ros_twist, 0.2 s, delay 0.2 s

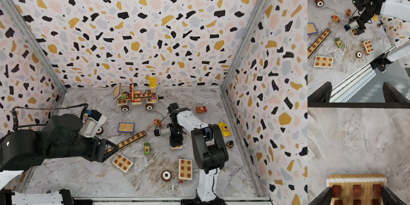R 328 -187 32, -1 14 -99, 100 7 0, 77. L 136 64 368, 35 -61 -71, -45 -77 44, 77. Camera -118 -107 907, 63 2 -77, 0 -100 -3

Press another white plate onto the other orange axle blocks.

right_twist: {linear: {x: -0.002, y: -0.002, z: 0.101}, angular: {x: -0.01, y: 0.01, z: -0.02}}
right_gripper: {position: 0.036}
left_twist: {linear: {x: 0.000, y: 0.000, z: 0.000}, angular: {x: 0.00, y: 0.00, z: 0.00}}
left_gripper: {position: 0.078}
